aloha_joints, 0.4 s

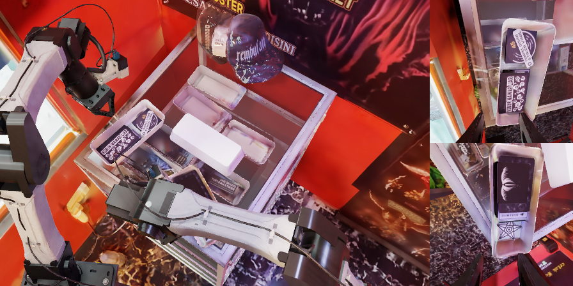R joints 75 118 102 -77 15 40, 139 51 118, 23 -11 -97, 55 -80 23, 39. L joints 1 119 103 -76 13 36, 392 281 112, -3 -23 -97, -56 -80 20, 40. Camera -45 -27 938, 41 4 -91, 9 -100 0
[0.021, 2.079, 1.789, -1.320, 0.225, 0.625, 0.43, 1.314, 2.061, 1.784, -1.344, 0.256, 0.705, 0.43]

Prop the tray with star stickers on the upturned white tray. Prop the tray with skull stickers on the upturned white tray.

[0.026, 2.087, 1.741, -1.252, 0.263, 0.692, 0.43, 1.312, 2.107, 1.784, -1.281, 0.267, 0.722, 0.43]
